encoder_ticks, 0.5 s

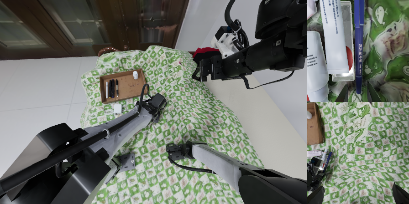R joints -13 78 99 -85 -6 -11, 278 -233 326, 46 1 -89, 0 -100 -1, 92. L joints -45 96 49 -30 0 -24, 221 -29 25, 17 -15 -98, -37 -93 8, 24. Camera 89 17 568, 39 -13 -91, -15 -99 7
1902,2939,3174,1086,1981,1922,92,1535,3144,2601,1707,2043,1776,24

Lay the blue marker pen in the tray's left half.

1902,2939,3174,1086,1981,1922,92,1534,3169,2589,1741,2044,1775,25
